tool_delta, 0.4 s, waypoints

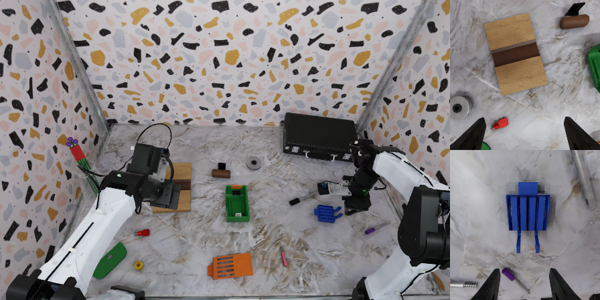R 416 756 441, 0 100 -1, 13 1 99, 53. L -166 681 425, 9 86 51, 99 0 -17, 88. Camera 848, 2 75 66, 100 -3 0

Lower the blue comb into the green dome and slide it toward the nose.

R507504542498501499499 L500500500500500500501
